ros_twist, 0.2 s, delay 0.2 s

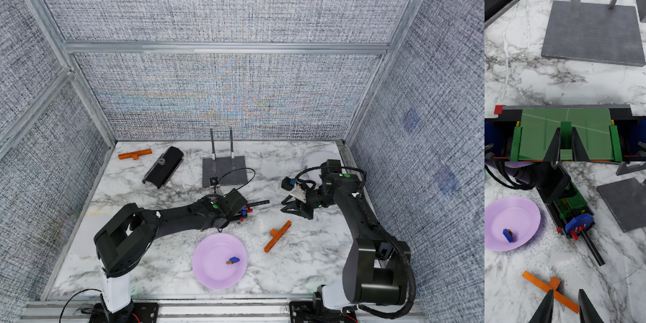R 287 -201 170, 17 73 -66, 97 -23 0, 26. L 353 36 73, 70 15 -70, 21 -98 0, 10. Camera -126 -51 887, 65 -1 -76, -1 -100 1

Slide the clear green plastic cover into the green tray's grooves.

right_twist: {linear: {x: 0.000, y: 0.000, z: 0.000}, angular: {x: 0.00, y: 0.00, z: 0.00}}
right_gripper: {position: 0.026}
left_twist: {linear: {x: -0.030, y: -0.007, z: 0.001}, angular: {x: 0.00, y: 0.03, z: -0.01}}
left_gripper: {position: 0.008}
